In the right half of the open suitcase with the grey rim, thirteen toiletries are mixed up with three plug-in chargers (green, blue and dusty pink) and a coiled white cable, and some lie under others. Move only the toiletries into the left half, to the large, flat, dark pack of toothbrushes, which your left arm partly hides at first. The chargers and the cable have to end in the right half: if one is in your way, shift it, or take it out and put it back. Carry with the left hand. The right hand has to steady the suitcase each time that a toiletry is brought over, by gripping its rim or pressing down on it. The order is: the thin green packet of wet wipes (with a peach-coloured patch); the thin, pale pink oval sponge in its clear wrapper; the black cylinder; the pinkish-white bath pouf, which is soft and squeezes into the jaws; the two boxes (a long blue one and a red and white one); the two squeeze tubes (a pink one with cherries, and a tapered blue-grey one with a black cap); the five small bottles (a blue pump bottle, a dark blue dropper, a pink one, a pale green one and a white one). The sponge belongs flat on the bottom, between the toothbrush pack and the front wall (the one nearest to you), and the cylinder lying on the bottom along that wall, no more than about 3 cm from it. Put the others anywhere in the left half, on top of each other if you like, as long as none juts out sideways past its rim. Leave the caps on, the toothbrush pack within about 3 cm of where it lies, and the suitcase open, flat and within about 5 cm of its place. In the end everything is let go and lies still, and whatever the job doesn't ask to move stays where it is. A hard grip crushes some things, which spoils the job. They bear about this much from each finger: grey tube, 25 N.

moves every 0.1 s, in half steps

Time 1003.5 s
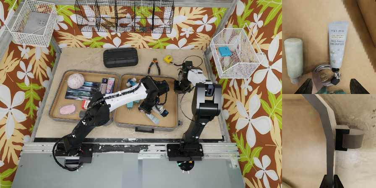C561 R564729375485599507598515491009 L519720341508600498440503420055

L496502480492506502500
L494502489
hold
hold
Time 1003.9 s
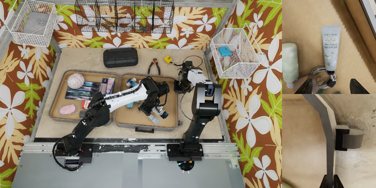C561 R564729375485599507598515491009 L519720339507600494437500422055

hold
hold
hold
L499502503
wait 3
L499520503
L499538503
L501552502
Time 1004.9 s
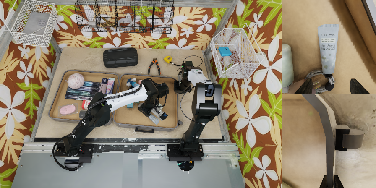C561 R564729375485599507598515491009 L517724338505600492437497422055

L507550505
L514542509505498493500
L516524509505498493500
L515520508505498493500
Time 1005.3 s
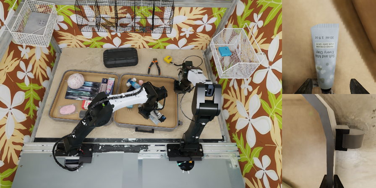C561 R564729375485599507598515491009 L517731338505600492437497422055

L515516510503498494500
L508520507
L508520507
L506522503
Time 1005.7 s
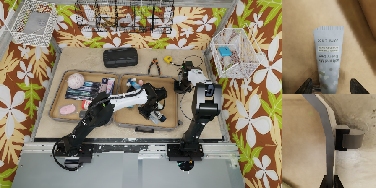C561 R564729375485599507598515491009 L518733338507600493437499422055

L506522503
L506522503
L506516503
L506510503
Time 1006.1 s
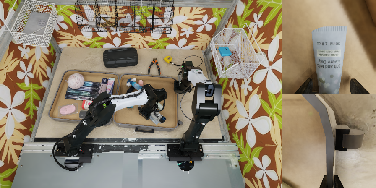C561 R564729375485599507598515491009 L518735338507600493437499422055

L505506502
L505504502
L504504503
L504504503
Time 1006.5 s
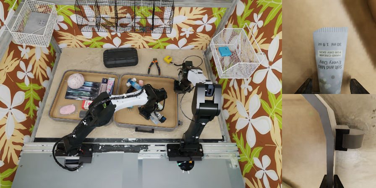C561 R564729375485599507598515491009 L518736338507600494437500422055

L503504501
L502504499
hold
hold
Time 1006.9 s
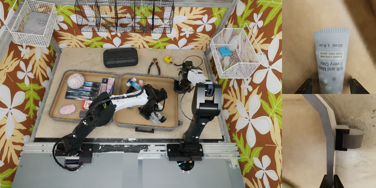C561 R564729375485599507598515491009 L519736338508600494437500422055

hold
L498500501501500502495
L498500501501500502495
L498500501501500502495
L499498503500500500495
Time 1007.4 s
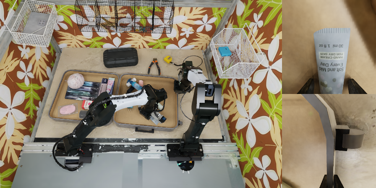C561 R564729375485599507598515491009 L519736338507600494437500422049

L499498503500500500495
L500498500500500500495
L500498500500500500495
L500498500500500500495
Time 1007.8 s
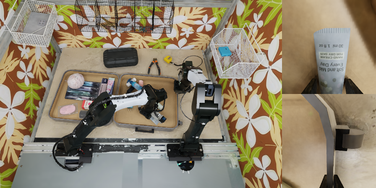C561 R564729375485599507598515491009 L519736338507600494437500422042

L500498500500500500495
L500498500500500500495
L500498500500500500495
L500498500500500500495
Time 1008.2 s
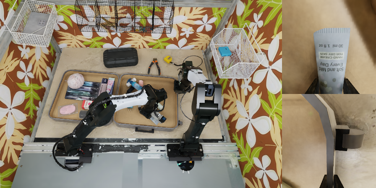C561 R564729375485599507598515491009 L519736338507600494437500422034

L500498500502500499495
L500498500502500499495
L501498502502500499495
L501498502500500500495
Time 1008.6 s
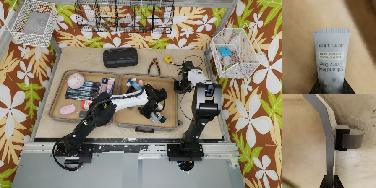C561 R564729375485599507598515491009 L519736338507600494437500422027

L501498502502500499495
L500498500502500499495
L500498500500500500495
hold
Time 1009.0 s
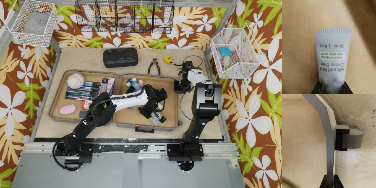C561 R564729375485599507598515491009 L519736338507600494438500422024

hold
hold
L500498500500500500508
hold
hold
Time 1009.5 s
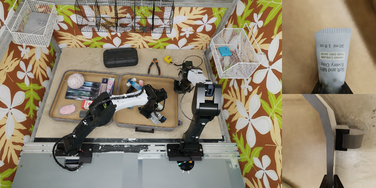C561 R564729375485599507598515491009 L519736338507600494438500422023

hold
L500476496
L500456491
L496430488
L498408488
L481404490503496496500
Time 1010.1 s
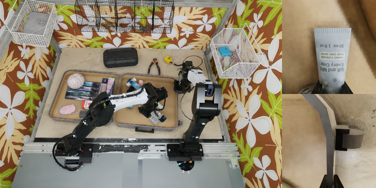C561 R564729375485599507598515491009 L517732338505600493438497421023

L464402492503494494500
L444420501503490494500
L427444507501486497500
L421464517501482497500
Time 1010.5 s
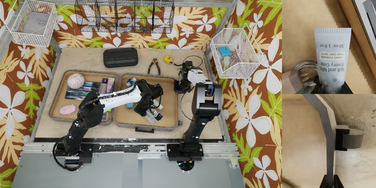C561 R564729375485599507598515491009 L509722336505600493442497419023

L420474525501480497500
L427472525503480494500
L434468524504482491500
L438466524505482488500
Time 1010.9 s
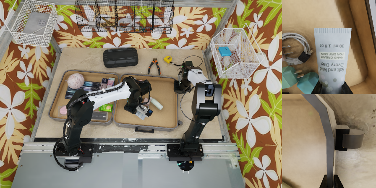C561 R564729375485599507598515491009 L494720339504600492451495413023

L436468525506482490500
L435470523504482491500
L435472523504484491500
L434474521504484491500
